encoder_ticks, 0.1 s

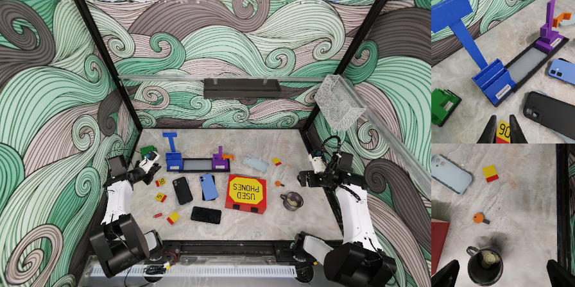R joints -20 64 58 -54 -11 -21, 266 -367 190, 52 2 -85, 6 -100 1, 93. L joints 28 72 47 -27 49 55, 323 329 181, 70 -48 -52, -64 -75 -16, 16. Camera -120 60 894, 64 0 -77, 0 -100 1
1821,2780,2707,1428,1919,1811,93,2362,2867,2581,1735,2601,2677,16

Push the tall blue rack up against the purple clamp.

1821,2780,2707,1428,1919,1811,93,2418,3073,2665,1685,2801,2861,9
